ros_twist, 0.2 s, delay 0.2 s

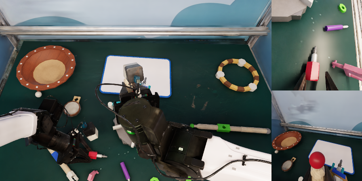R 295 22 277, 94 26 -24, 26 -96 -1, 18. L 187 163 24, -18 -69 -70, -92 -13 37, 35. Camera 4 10 703, 54 -1 -84, -1 -100 1

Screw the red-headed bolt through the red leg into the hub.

right_twist: {linear: {x: 0.000, y: 0.000, z: 0.000}, angular: {x: 0.00, y: 0.00, z: 0.00}}
right_gripper: {position: 0.000}
left_twist: {linear: {x: -0.001, y: 0.003, z: 0.000}, angular: {x: 0.00, y: 0.00, z: 0.00}}
left_gripper: {position: 0.035}
